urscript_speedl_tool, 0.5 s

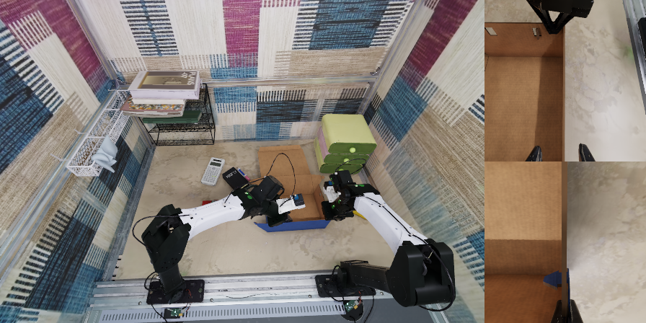R 330 793 352, -2 99 15, 100 1 6, 5. L 153 737 326, 71 71 3, 7 -2 -100, 28. Camera 883, -2 78 63, 100 3 0

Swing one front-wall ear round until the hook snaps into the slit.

speedl(in_tool([0.000, 0.000, 0.000, 0.00, 0.00, 0.00]), a=5) # right
rq_move(255) # right
speedl(in_tool([-0.008, -0.008, -0.013, 0.05, -0.13, -0.28]), a=5) # left
rq_move(178) # left
